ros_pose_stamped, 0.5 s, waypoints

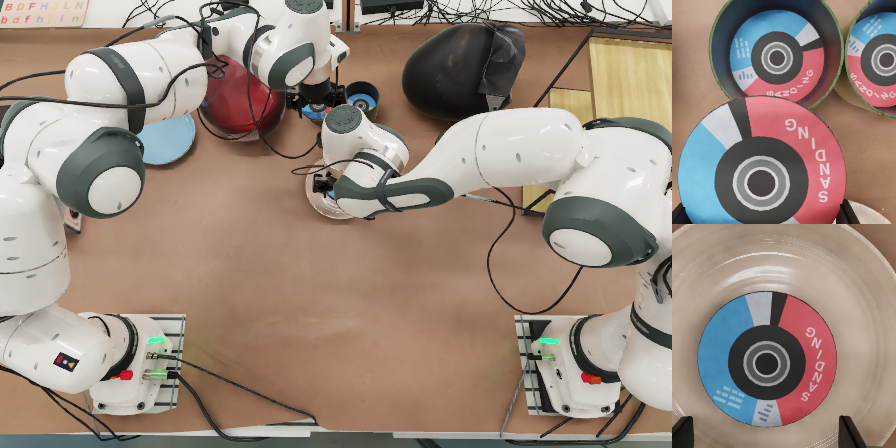R 384 21 47, 0 0 -100, 4 -100 0, 89. L 568 82 140, 1 -2 -100, -2 -100 2, 88. Camera -37 23 1038, 32 1 -95, 0 -100 -2
right_pose: {position: {x: 0.3842, y: 0.0214, z: 0.0465}, orientation: {x: 1.000, y: 0.020, z: -0.001, w: 0.000}}
right_gripper: {position: 0.0886}
left_pose: {position: {x: 0.5682, y: 0.0824, z: 0.1399}, orientation: {x: 1.000, y: -0.007, z: 0.005, w: 0.012}}
left_gripper: {position: 0.0875}

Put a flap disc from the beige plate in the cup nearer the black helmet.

right_pose: {position: {x: 0.3843, y: 0.0216, z: 0.0465}, orientation: {x: 1.000, y: 0.021, z: -0.001, w: 0.000}}
left_pose: {position: {x: 0.5920, y: 0.0712, z: 0.1158}, orientation: {x: 1.000, y: 0.010, z: 0.017, w: -0.002}}
left_gripper: {position: 0.0707}
